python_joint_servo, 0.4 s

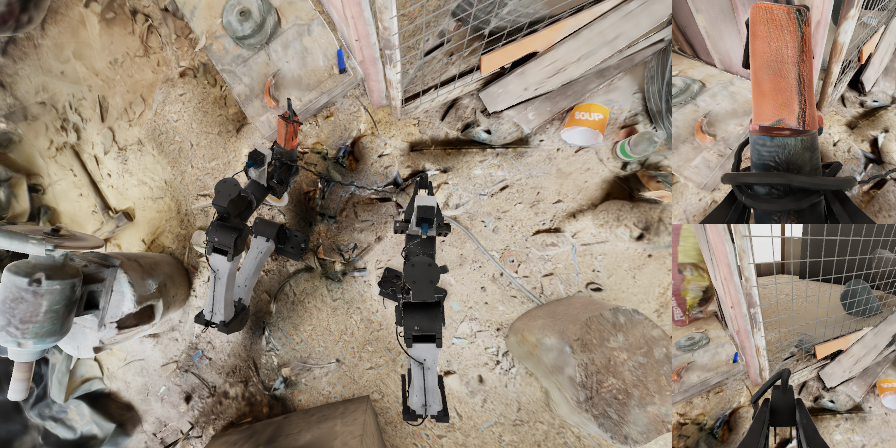R joints 24 42 66 -33 7 1, 249 -142 414, 94 29 -16, 29 -96 0, 21. L joints 5 27 43 -41 14 4, 224 208 262, 90 -17 -41, -17 -98 3, 52. Camera 158 -122 1091, -5 17 -98, 34 -92 -18
right.servo_j([0.415, 0.739, 1.153, -0.582, 0.121, 0.018])
right.gripper.move(0.021)
left.servo_j([0.082, 0.479, 0.759, -0.712, 0.248, 0.075])
left.gripper.move(0.052)

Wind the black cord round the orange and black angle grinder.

right.servo_j([0.606, 1.096, 1.318, -0.302, 0.053, 0.002])
right.gripper.move(0.000)
left.servo_j([-0.392, 0.463, 0.715, -0.677, -0.327, -0.151])
left.gripper.move(0.011)
